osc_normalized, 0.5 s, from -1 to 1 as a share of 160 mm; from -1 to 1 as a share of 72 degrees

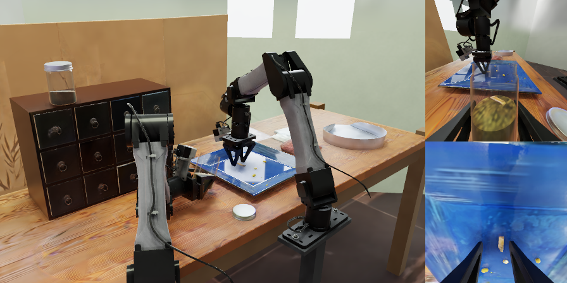R 381 -338 30, 1 3 -100, 5 -100 -3, 45. L 312 -128 69, 6 -100 -2, -100 -6 2, 63. Camera -430 494 559, 70 -62 -37, -66 -75 0

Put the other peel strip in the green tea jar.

[-0.005, 0.000, -0.004, -0.003, 0.001, -0.002, 0.00, 0.000, 0.000, 0.000, 0.000, 0.000, 0.000, 0.52]
